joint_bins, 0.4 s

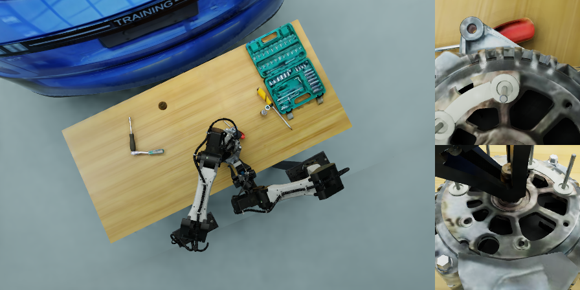R joints 82 96 59 -34 61 69, 192 -3 142, 89 3 -46, 3 -100 0, 46. L joints -41 106 91 -56 16 37, 289 0 151, 6 -40 -91, -99 -17 1, 14. Camera 264 58 1376, 3 -2 -100, -47 -88 1

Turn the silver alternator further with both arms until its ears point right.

128 129 130 125 129 132 94 128 127 128 128 127 126 20
